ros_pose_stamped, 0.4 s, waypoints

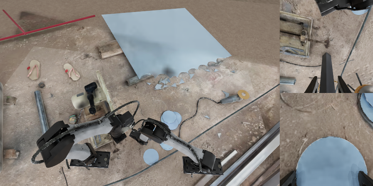R 268 -20 20, 62 -23 -75, -22 -97 12, 93. L 122 168 334, -1 0 -100, -76 -66 0, 31. Camera -111 44 1224, 52 1 -85, 5 -100 2
right_pose: {position: {x: 0.2681, y: -0.0203, z: 0.0197}, orientation: {x: 0.931, y: -0.084, z: 0.342, w: 0.095}}
right_gripper: {position: 0.0931}
left_pose: {position: {x: 0.1222, y: 0.1683, z: 0.3338}, orientation: {x: 0.910, y: -0.415, z: -0.006, w: 0.000}}
left_gripper: {position: 0.0310}

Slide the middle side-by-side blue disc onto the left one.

right_pose: {position: {x: 0.2554, y: -0.0558, z: 0.0091}, orientation: {x: 0.939, y: -0.069, z: 0.307, w: 0.137}}
right_gripper: {position: 0.0929}
left_pose: {position: {x: 0.1221, y: 0.1685, z: 0.3338}, orientation: {x: 0.910, y: -0.415, z: -0.006, w: 0.000}}
left_gripper: {position: 0.0323}
